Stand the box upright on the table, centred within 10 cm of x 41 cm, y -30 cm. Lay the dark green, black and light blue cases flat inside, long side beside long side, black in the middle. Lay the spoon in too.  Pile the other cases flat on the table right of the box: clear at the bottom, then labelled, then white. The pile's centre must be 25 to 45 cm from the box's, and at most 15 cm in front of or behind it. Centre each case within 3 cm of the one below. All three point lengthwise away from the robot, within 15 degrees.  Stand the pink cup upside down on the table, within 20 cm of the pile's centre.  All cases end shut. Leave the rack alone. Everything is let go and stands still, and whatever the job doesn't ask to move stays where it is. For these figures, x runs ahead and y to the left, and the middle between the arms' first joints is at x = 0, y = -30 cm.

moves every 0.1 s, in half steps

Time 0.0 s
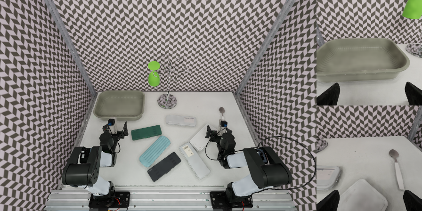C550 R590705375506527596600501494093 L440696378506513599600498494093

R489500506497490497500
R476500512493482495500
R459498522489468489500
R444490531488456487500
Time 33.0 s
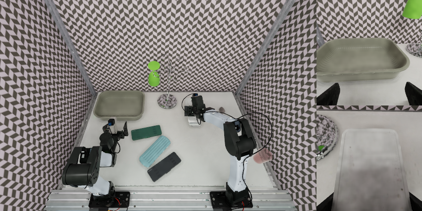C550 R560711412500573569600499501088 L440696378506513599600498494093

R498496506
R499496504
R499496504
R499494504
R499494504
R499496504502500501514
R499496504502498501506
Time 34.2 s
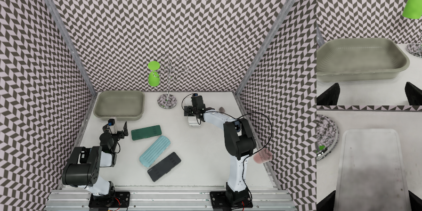C550 R559711412499573569600499502093 L440696378507513599600498494093

R500472504 L529508499487522512500
R503442503 L539508499483532515500
R507412503 L542502502484534517500
R512392503502500501500 L542506502482534517500
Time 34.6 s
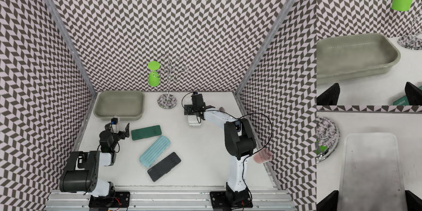C550 R559708413500574567600499502093 L445697377518521596598503481093

R540402492495504502500 L543512500481536516500
R568416482490506503500 L542514498478536517500
R585438472486508503500 L540512497481536516500
R589462467482508501460 L541510495481536516500
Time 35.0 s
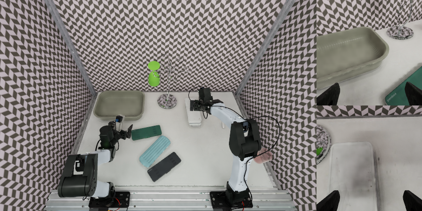C550 R568701413501577564600500497093 L450698378529530591594508467093

R581474466480506501460 L542512493481536516500
R575478468482504501469 L542510493481536516500
R575480470484502502489 L542508491482536517500
R577486470484502502495 L543506489482536517500
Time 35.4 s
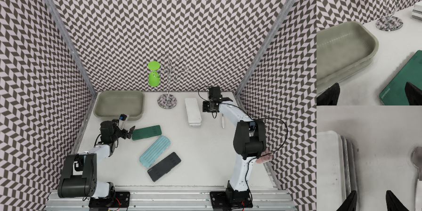C550 R585703409505585553600500491043 L455700378540542582587511452093

R576490472484502502500 L544508487481536516500
R573494473484504502500 L548510487479538515500
R572504475481502503500 L546514486479538515500
R571516475480502503500 L545522484477538514500
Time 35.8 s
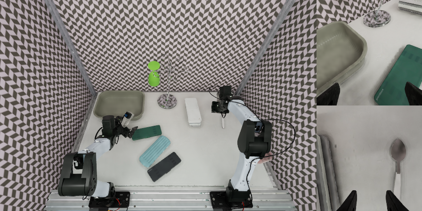C550 R599703406506589546599500485043 L461700378548551571577514438093

R571530473477502504500 L544526481475538514500
R568540469475502503500 L546524482475538514500
R566540470477502504500 L546520482475538514500
R546538477482500501500 L549520479474542516500
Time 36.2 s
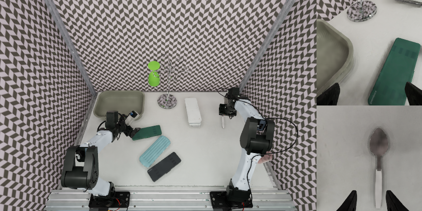C550 R610710403507593537598500481043 L465702378553560559567514427093

R528538483488498502500 L553522476471546518500
R508522490493496501500 L556528473468550520500
R499510493496496500500 L558530469467550519500
R493504495 L551536464465548518500
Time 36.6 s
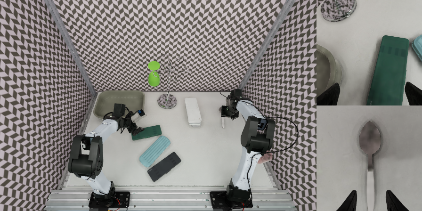C550 R615714401507594533598499480043 L473704379556572541548512413093

R493504495 L543534463468542515500
R493502495 L532530463471534512500
R493504495 L522522466477526510500
R493504495 L516520470482520508500
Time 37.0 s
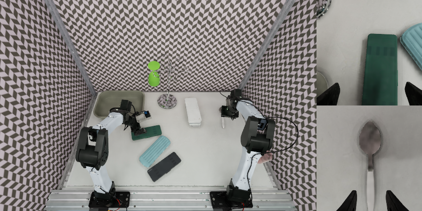C550 R615714401507594533598499481043 L479708377556580522530504405093

R495504496 L512520477485514505500
R495502496 L508522480488512504500
R495504496 L509522484488510504500
R493502495 L510520487490510504500
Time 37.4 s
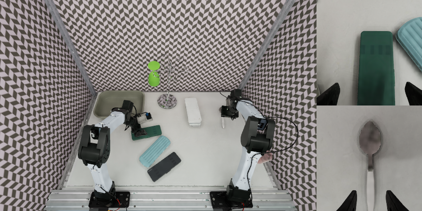C550 R615714401507594533598499481043 L480712376556582516526501403093

R493502495 L509514489490508503500
R493502495 L506508490493506501500
R495502496 L504504491493504501500
R496502494 L504502491493502501500
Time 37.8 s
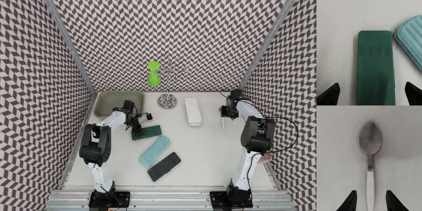C550 R615714401507594533598499481043 L481713375555582515524501403093

R496502494 L504502491493502501500
R495502496 L504502491493502501500
R495502496 L504502491494502500500
R496502494 L504502491492502499500
R496502494 L504502491492502499500
R496502494 L504502491492502499500
R495502496 L504502491492502499500
R495502496 L504502491492502499500
R496502494 L504502491494502500500
R498502495 L504502491
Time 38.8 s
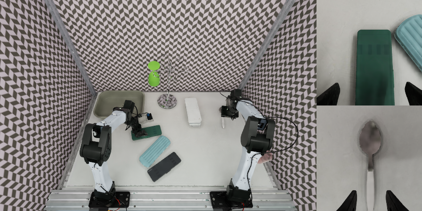C550 R615714401507594533598499481043 L481713375555583513524499403093

R496502494 L503500493
R496502494 L504500495
R496502494 L503500497
R498502495 L505498498
R498502495 L505498498
R498502495 L505498498
R496502494 L505498498
R496502494 L503498497
R498502495 L503498497
R498502495 L505500498
R498502495 L503500497
R498502495 L515512500
R498502495 L524524499
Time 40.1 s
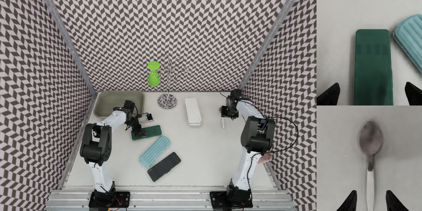C550 R615714401507594532598499481043 L481713374555583512523498403093

R498502495 L526542500
R497502497 L521554502
L509556499
L503552499
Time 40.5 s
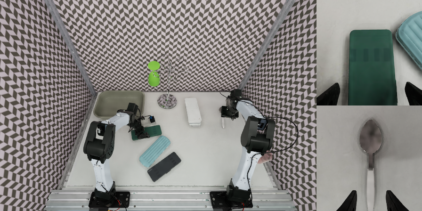C550 R614714401507595532598499481043 L484720374555583510522498402093

L502538501
L502530501
L501520498501498498460
L500516496500498500460
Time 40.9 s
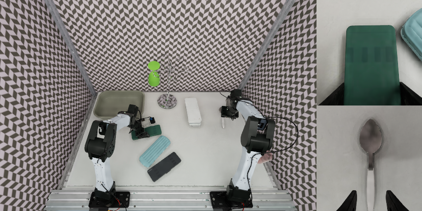C550 R614714401507595532598499481043 L485723375555583511522499402073

L500514496498498499460
L500514496498498499460
L500514496498498499460
L500514496498498499460
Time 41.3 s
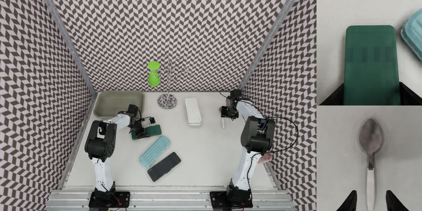C550 R614714401507595532598499481043 L485723375555583512522499403072

L500498494
L500484494
L496440500498494499490
L493398508498490499490
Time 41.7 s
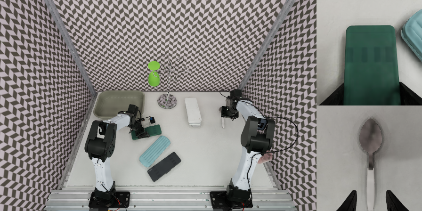C550 R614714401507595532598499481043 L484722375555583510523496403072

L482364534500474500490
L474340559506460500490
L464360567506450500490
L454394566502444501490
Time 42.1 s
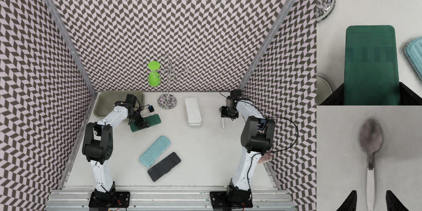C550 R614714401507595532598499481043 L483705384553582521539498408072

L450430566499440502490
L449446568499440502490
L452456577502438501490
L450466586502438501490
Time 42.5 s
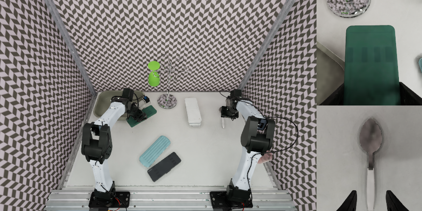C550 R614714401507595532598499481043 L477699394545583533562497422072

L449480589502436501490
L447482593504436501490
L447478595506434500490
L448474598510434502490
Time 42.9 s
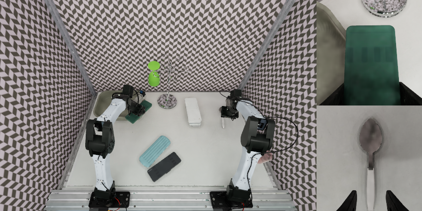C550 R614714401507595532598499481043 L471701405532585541582496443072

L445472599512434503490
L445472599512434503490
L445474594510436502490
L446476582510440502490
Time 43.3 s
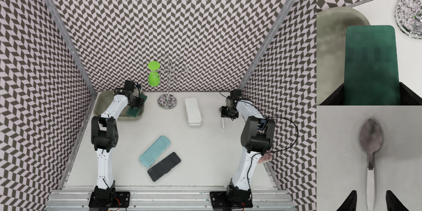C550 R614714401507595532598499481043 L466701419519585550595498468072

L450478560506450502490
L454480544505456504490
L458478539505462504490
L462480534505468504490
